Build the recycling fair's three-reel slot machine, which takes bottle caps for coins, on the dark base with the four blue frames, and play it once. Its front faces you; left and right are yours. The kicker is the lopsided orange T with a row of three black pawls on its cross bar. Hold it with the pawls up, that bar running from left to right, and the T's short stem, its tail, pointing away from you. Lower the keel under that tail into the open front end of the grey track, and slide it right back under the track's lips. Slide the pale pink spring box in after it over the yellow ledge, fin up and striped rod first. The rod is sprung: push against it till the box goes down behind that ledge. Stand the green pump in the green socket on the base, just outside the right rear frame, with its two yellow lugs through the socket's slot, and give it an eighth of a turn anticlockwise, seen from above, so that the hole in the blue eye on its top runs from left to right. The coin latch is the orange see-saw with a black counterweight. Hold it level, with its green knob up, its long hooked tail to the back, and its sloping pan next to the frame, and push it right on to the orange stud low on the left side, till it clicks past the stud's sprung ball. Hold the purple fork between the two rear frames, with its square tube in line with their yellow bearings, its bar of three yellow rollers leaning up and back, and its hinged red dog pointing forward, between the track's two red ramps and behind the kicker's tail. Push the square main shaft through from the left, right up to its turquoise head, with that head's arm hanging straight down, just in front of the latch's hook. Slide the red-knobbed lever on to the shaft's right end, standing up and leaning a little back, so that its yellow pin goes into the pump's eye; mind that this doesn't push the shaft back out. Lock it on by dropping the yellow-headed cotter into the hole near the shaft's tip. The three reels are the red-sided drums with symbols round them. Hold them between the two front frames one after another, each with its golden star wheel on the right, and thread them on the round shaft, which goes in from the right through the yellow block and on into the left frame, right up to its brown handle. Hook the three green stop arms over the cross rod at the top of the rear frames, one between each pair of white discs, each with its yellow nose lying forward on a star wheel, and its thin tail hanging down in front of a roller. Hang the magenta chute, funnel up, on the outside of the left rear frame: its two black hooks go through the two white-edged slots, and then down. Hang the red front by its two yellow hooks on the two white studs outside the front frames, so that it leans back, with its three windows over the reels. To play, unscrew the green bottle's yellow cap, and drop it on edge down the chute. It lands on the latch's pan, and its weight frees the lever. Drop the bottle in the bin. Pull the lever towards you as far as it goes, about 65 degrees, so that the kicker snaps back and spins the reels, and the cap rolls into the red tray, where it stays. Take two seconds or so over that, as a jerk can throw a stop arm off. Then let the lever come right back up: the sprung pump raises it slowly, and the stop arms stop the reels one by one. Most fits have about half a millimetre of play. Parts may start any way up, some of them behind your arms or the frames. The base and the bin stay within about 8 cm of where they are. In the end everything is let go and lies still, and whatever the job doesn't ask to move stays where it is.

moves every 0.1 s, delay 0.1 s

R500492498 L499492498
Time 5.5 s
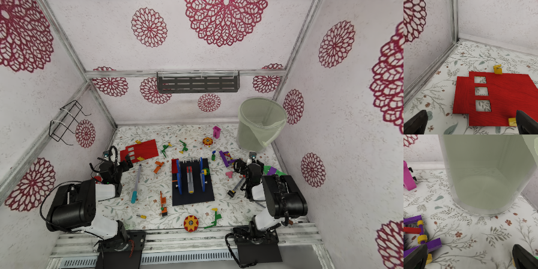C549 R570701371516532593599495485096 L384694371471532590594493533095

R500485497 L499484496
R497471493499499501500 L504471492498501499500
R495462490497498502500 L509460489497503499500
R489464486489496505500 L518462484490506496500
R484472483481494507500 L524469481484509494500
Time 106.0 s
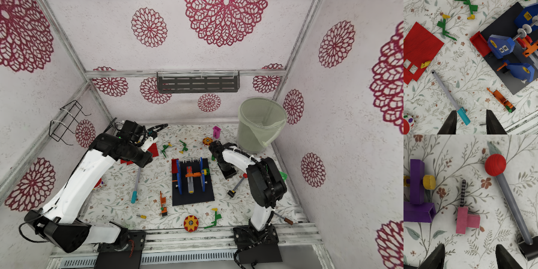C549 R538708355531595510530501405058 L437655345514592538587507451030

R503499500501507496500 L466514470487482500500
R504496500501504496500 L459517472486478499500
R505496499500502496500 L459519474487477498500
R505497498500501496500 L464523478487478498500
R505498497499500496500 L470525481487481498500
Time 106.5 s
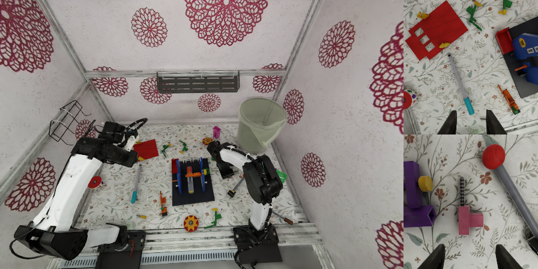C549 R538708355531594511524503403058 L421656343505592539597505477030

R505499497499500497500 L479524484489485497500
R504499498 L486523487490488497500
R502500499 L492522488491490497500
L496520488492492497500
L498519488491493497500
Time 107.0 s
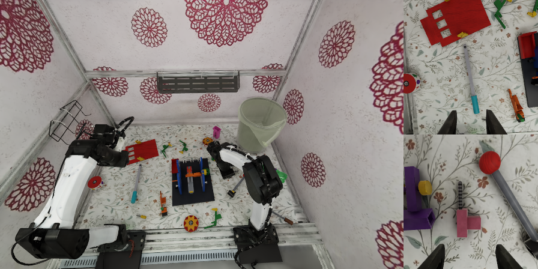C549 R539708355534594510524502403058 L412660344499593538600503493030

L499519488491494497500
L500518488491495497500
L500521487490495497500
L500522487490495497500
L502521486490496497500
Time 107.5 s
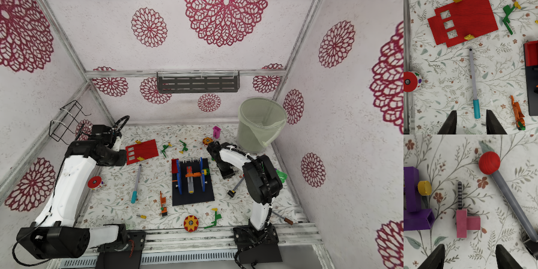C549 R539708355534593510524501403058 L408662346497592539600503502030

L504519485490498497500
L506517484490499497500
L507517484489500497500
L508517483489500497500
L508517483489500497500
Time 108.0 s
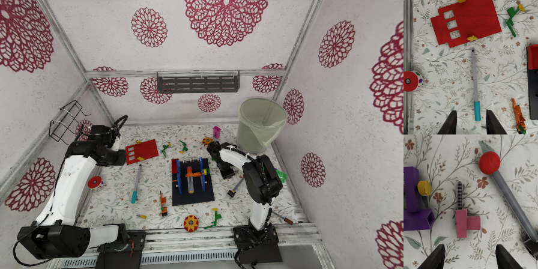C549 R539708355534593510524501403058 L407662347496592539600502504030

L508515483490500497500
L506511485491501498500
L505507488494501499500
L504504492496501499500
L503502496
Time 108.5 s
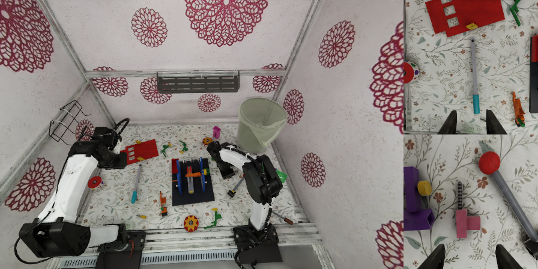C549 R539708355534593510524501403058 L408666343497595531600501505030

L502500498
hold
hold
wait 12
R502505501
R504510502
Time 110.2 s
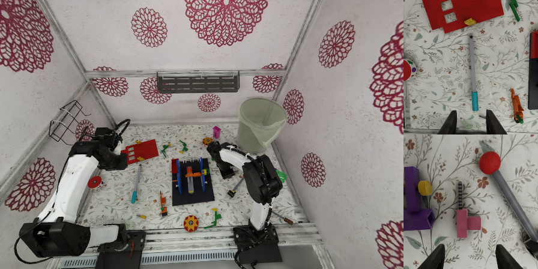C549 R539708355534593510524502403058 L409667342498595530600501505030

R506517502
R508521501499499501500
R509521501
R505514502
R503512502
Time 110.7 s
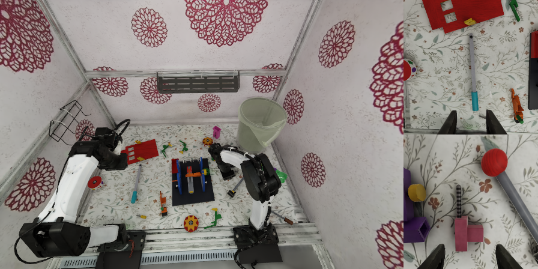C549 R540713356534594510524502403058 L409667342498595530600501505030

R503511501
R504512499
R505512499
R505512499
R505512499
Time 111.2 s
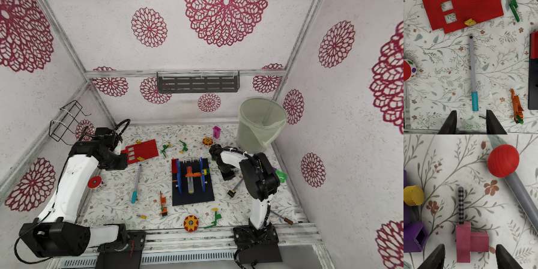C549 R541717357533594511525503403058 L409666342498595530600501505030

R504510498
R503507498
R503504498
R503503497
R503503496
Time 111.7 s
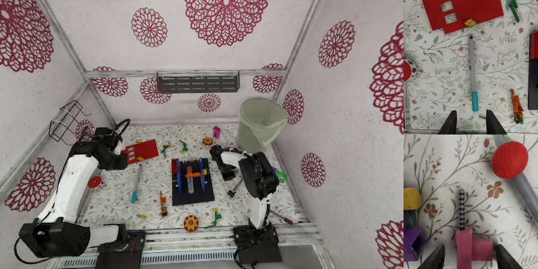C549 R542719357533594511525503403058 L409666342498595530600501505030

R502502497
R501501498
hold
R500500499500500500460
R500500500500500500460
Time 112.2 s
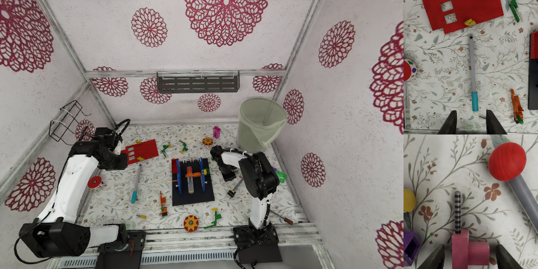C549 R542720357533594510525502403039 L409666342498595530600501505030

R500499500500500500461
R500499500500500500466
R500499500500500500466
R500499500500500500466
R500498500
R500496500
R500487500
R500478500
R500467500
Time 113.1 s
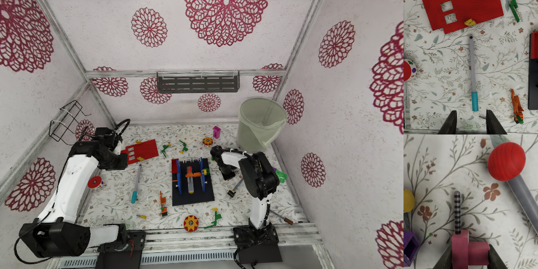C549 R542720356533594509525501403035 L409666342498595530600501505030

R499456503
R499462503
R500474501
R501486498
R501491499
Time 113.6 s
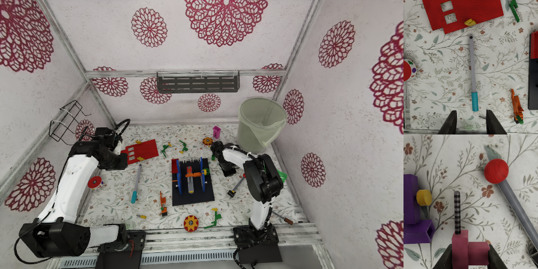C549 R542711356533594509525501403035 L409666342498595530600501505030

R500491501
R500491502
R500491503
R499492503
R499494503
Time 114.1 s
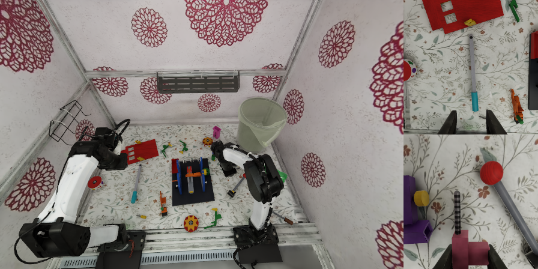C549 R542709356533594509525500403035 L409666342498595530600501505030

R500497501
hold
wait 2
R494490499500497500490
R488480498500493500490
R477461497501486500490
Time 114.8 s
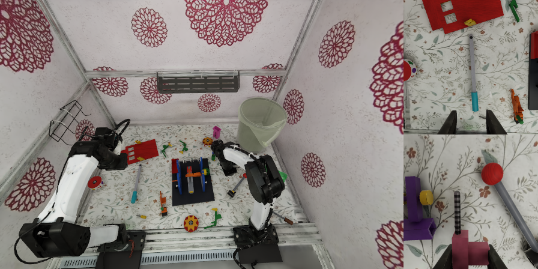C549 R542706357532594510526501404035 L409666342498595530600501505030

R468449494500480500490
R463444491499476499490
R464445488498475498490
R465454485496474496490
R466459485496474496490
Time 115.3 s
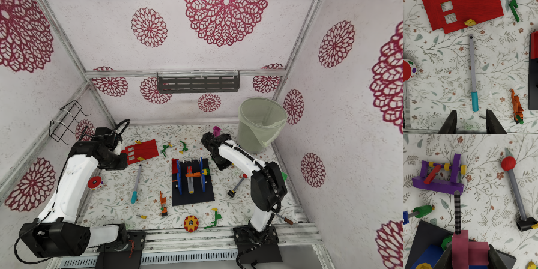C549 R528686356526594522550507414035 L409666342498595530600501505030

R466466486496473496490
R466471488496473496490
R464479489496473495490
R462486490496473495490
R460494491496472495490
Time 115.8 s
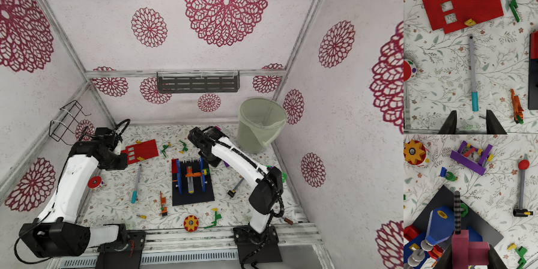C549 R513668351518593531576507436035 L409666342498595530600501505030

R459498492496472495490
R457500494497472496490
R455502495498472497490
R455505495498472498490
R454507495498472498490
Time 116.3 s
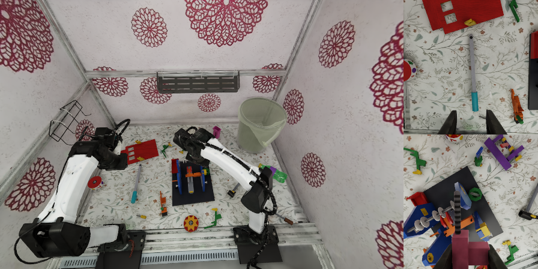C549 R499664347509593535594503466035 L409666342498595530600501505030

R453509495498472498490
R450510496498471498490
R450511495499471499490
R449512495499471499490
R449515495499471500490
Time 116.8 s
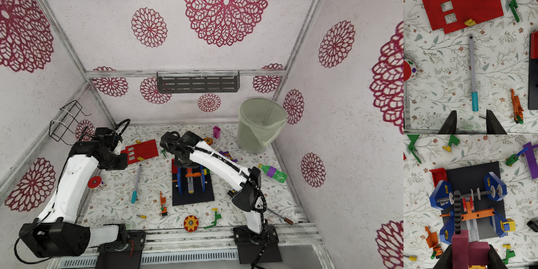C549 R483664343499594535600500503036 L409666342498595530600501505030

R446516496500471501490
R445521496500470501490
R443523496500470502490
R442527496500470503490
R442529496500471503490
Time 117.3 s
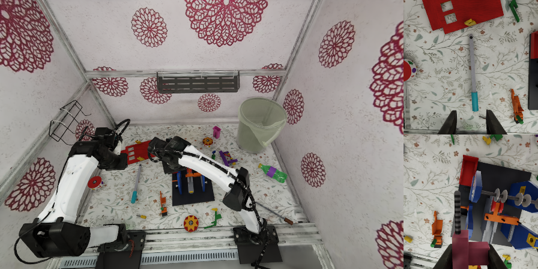C549 R469669339490594532593498537036 L409666342498595530600501505030

R454524498501478504490
R454526498501479504490
R454529498501479505490
R457531498500481504490
R455538496500480503490
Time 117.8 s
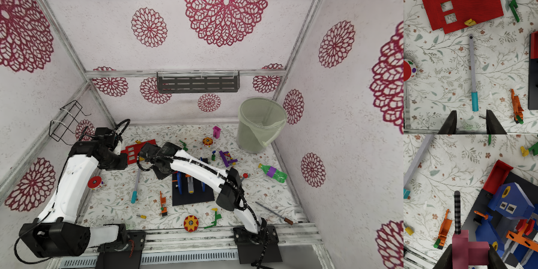C549 R458675338482594528582498558036 L409666342498595530600501505030

R455542495500479503490
R455542495500480504490
R456547494499480503490
R457549495499480503490
R458550495499481503490
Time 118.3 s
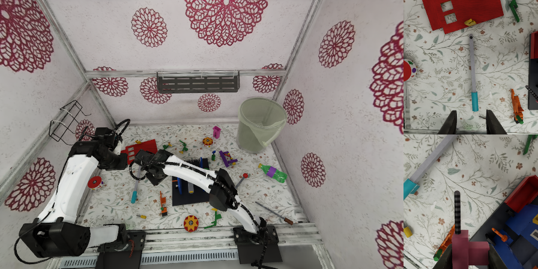C549 R448687336477595523567498574036 L409666342498595530600501505030

R459549494500481504490
R459547494500482505490
R466534495500486506490
R471531495500489505490
R474528496500491505490
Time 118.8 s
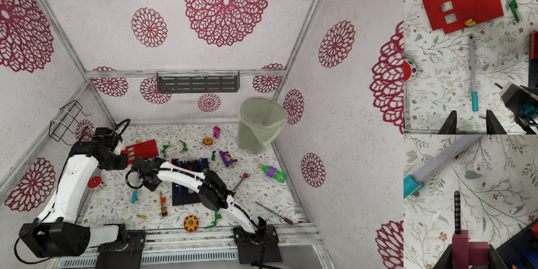C549 R439701335474595518551498586036 L409666342498595530600501505030

R477532496499492504490
R480536495499494503490
R483536495499495503490
R485534495499497503490
R486530495499497504490
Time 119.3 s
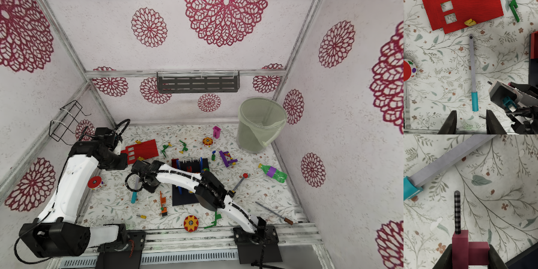C549 R437708335473595517547497588036 L409666342498595530600501505030

R485528496499498504490
R486527495498498504490
R486525496499498504490
R487526495498498503490
R489526495498498503490
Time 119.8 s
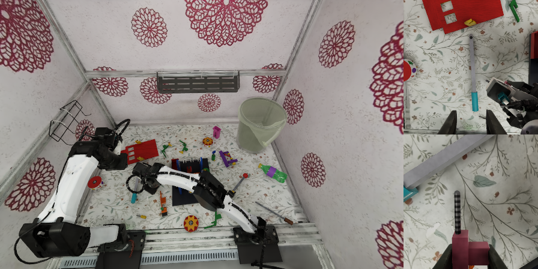C549 R436711335472594518547498588036 L409666342498595530600501505030

R489523495498498503490
R489521495498498502490
R489518495499498503490
R488517495499498503490
R488517495499498503490
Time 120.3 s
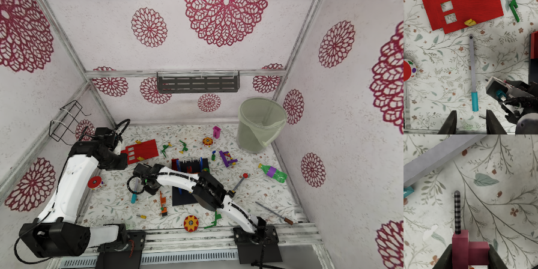C549 R436713335472594517547498588036 L409666342498595530600501505030

R489516495499498503490
R491516495498498502490
R494512496
R496505499
R498499500
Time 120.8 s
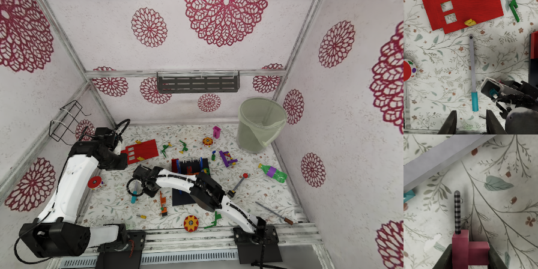C549 R434718333470594515545500589036 L409666342498595530600501505030

R499496501
R500497501
R501497501
R501497501
R501497501
R501497500
R500497500
R500498500
R500497500
R501497500
R500498500
R500498500
R500497500
R500498500
R500498500
R500498501
R500499501
R500500502
R500502502501501500490
R500503502
R500505503
R500505503
R500505502
R499505501
R499505501
R499505502
R499505502
R499505501
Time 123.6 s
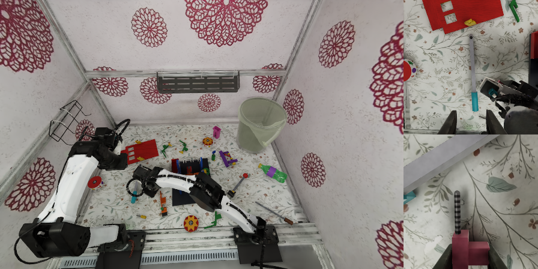C549 R434718333470594515545500589036 L409666342498595530600501505030

R500505501
R501505501
R502504501
R501503500
R501503500
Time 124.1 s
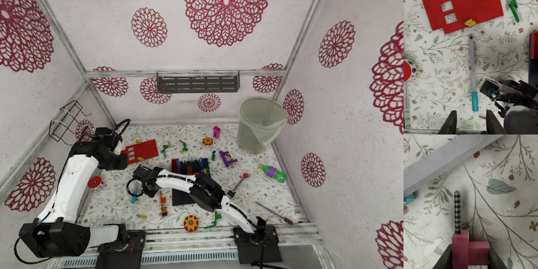C549 R433719333469594516545500589036 L409666342498595531600501505030

R501503500
R501503500
R501503500
R501503500
R501503500
R501502500
R500502500
R500502500
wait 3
R500499500500500501515
R500499500500500501515
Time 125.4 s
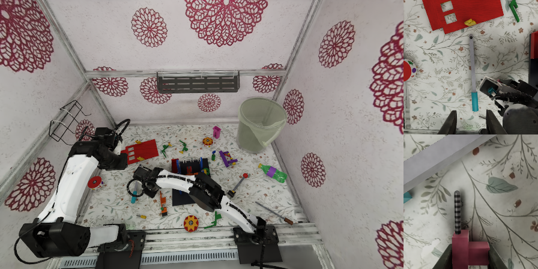C549 R434720333469594515545500589036 L409666342498595531600501505030

R500499500500500501514
hold
R501499498
R502499498
R502499498
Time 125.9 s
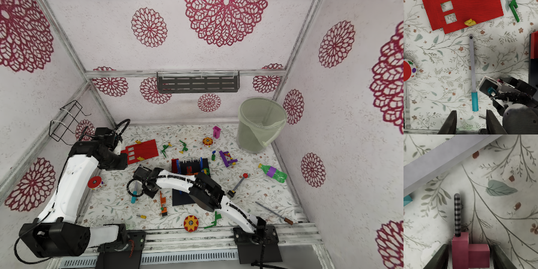C549 R433720334468594516545500589049 L409666342498595531600501505030

R502499498
R502499498
R502499498
R502499499
R502499499
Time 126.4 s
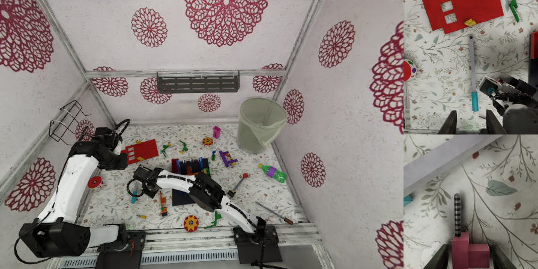C549 R433720334468593516545500589049 L409666342498595531600501505030

R502499498
R502499499
R502499499
R502499499
R502499499
R502499499
R502499499
R502499499
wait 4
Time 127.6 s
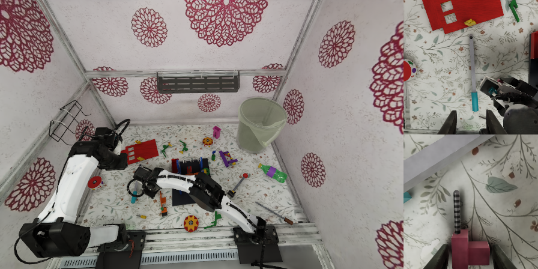C549 R434720333469594516545500589049 L409666342498595531600501505030

hold
R500496500 L500499499501501499500
R501493500 L501498498
R503485498 L501498498
R504478498 L502499498
R501477499
R497472501503500504509
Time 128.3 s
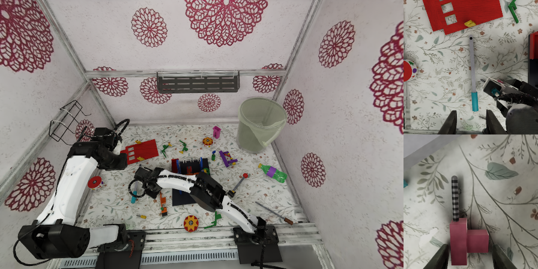C549 R437719332473595514545500589049 L409666342498595532600501505030

R494472501503500505509
R495475501503500505505
R495477502503500505500
R494478502503500505500
R494478503503499505500
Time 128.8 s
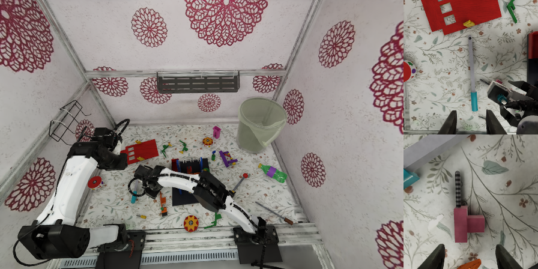C549 R439714331473595514545500589058 L409665342499595532600500504030

R494478503503499505500
R493479502503500505500
R493481503503500505500
R492485503503500505500
R491487504503500505500
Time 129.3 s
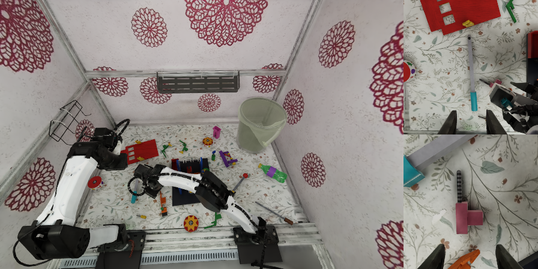C549 R440710331473595514545500589058 L409666342499595532600500503030

R491487504503500505500
R491487504503499505500
R491487504503499505500
R491488504503500505500
R491489504503500505500
R492492503502500504500
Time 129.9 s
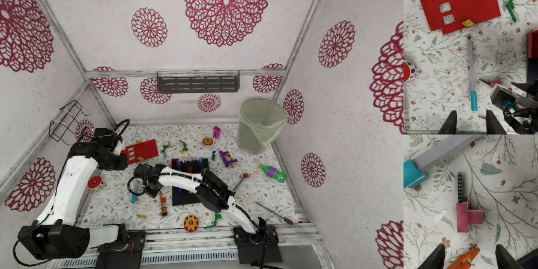C549 R439709331471595515545500589058 L409666342499595532600500503030

R494496502502500502500
R496498501
R497499501
R498499501
R498499502
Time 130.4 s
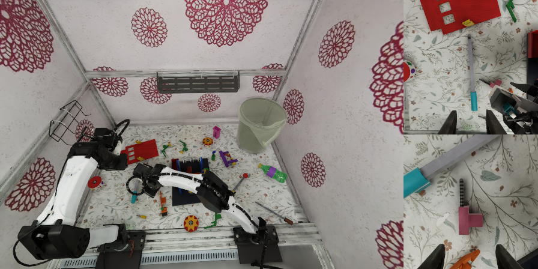C549 R438707331469594517545499589058 L409666342499595532600500503030

hold
hold
R501504500
R502505500
R502505500
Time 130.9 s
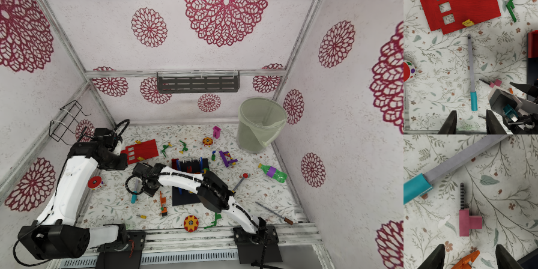C549 R437706332467593517545499589058 L409666342499595532600500503030

R502505500
R502505499
R502505499
R502505499
R502505500
R502505500
R501510501
R501516503498500499500
R499524504
R497530503497499499500
R497532503496499499500
R499526503496499499500
R498521503497499500500
R497516503
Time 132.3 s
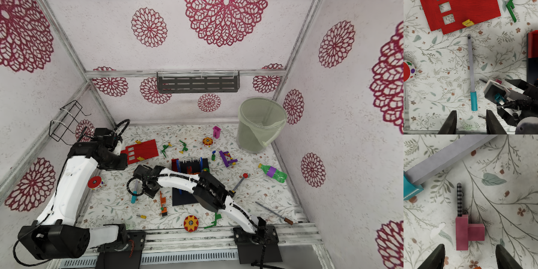C549 R436714333469594516545500589058 L409666342499595532600500503030

R496515502
R497514502
R497514502
R497514502
R496514502
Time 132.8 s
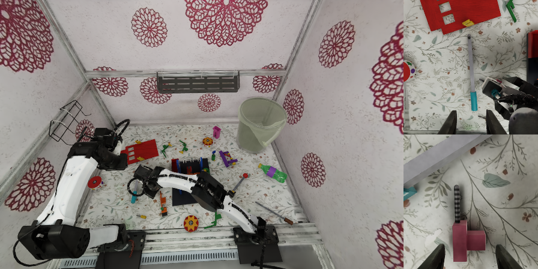C549 R435717333469594516545500589058 L409666342499595532600500503030

R496512502
R496509502
R497507502
R497505502
R497504502
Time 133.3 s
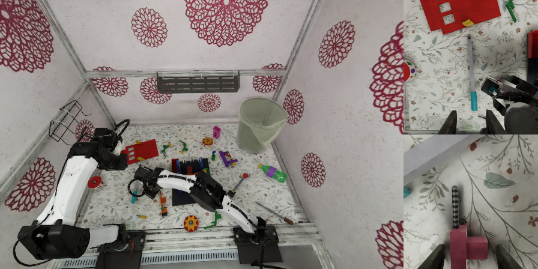C549 R435719333469594516545500589058 L409666342499595532600500503030

R497505502
R497505502
R498504502
R499503501
R500503500
R501503499
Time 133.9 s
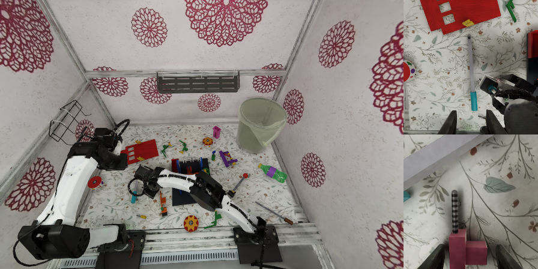C549 R434720334468594515545501589058 L409666342499595532600500503030

R501503499
R501503499
R501503499499500499460
R501503499499500499460
R502503498499500499461
R502503497499500499465
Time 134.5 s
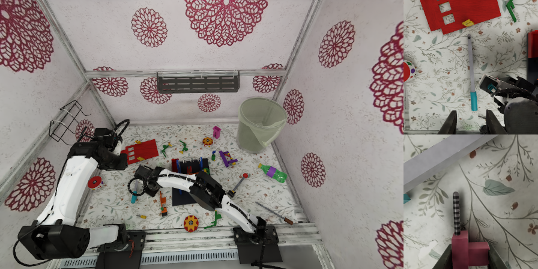C549 R433720334467593515545502590036 L409666342499595532600500503030

R502503497499500499465
R502503497499500499465
R502501496
R501499495
R501491495
R502482495
R503470498
R501458501
R498461502
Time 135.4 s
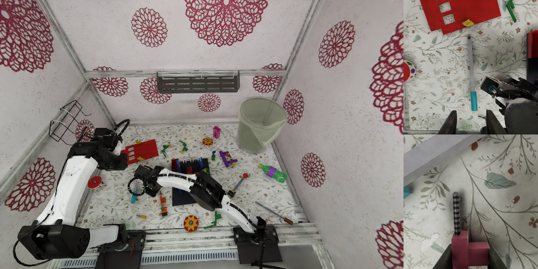C549 R435717333470595512544502590036 L409666342499595532600500503030

R498470502
R502481501
R501483501
R498482503503501502490
R497482503503501503490
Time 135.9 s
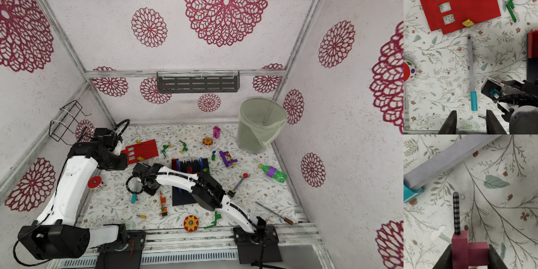C549 R435714333471595512544503590036 L409666342499595532600500503030

R497482503503501503490
R496482503503501503490
R496483503503500503490
R497484503503500503490
R498487502502500502490
